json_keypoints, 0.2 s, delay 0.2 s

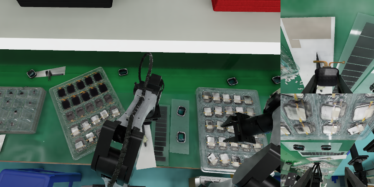R 230 -242 127, -1 50 -87, -100 0 1, 53. L 301 52 49, -5 1 -100, 14 -99 -1, 34. Camera 41 58 836, 44 3 -90, 3 -100 -2
{"right": {"points": [230.7, -301.3, 231.4, 266.3, -241.6, 127.0, 193.1, -241.7, 127.6]}, "left": {"points": [307.2, 51.0, 168.8, 305.3, 25.2, 48.6, 297.5, 78.5, 49.3]}}

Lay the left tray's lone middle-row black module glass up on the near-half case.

{"right": {"points": [230.9, -301.0, 231.5, 266.8, -241.5, 127.0, 193.2, -241.5, 127.6]}, "left": {"points": [241.3, -67.6, 178.3, 240.0, -91.4, 58.1, 241.1, -41.4, 58.6]}}
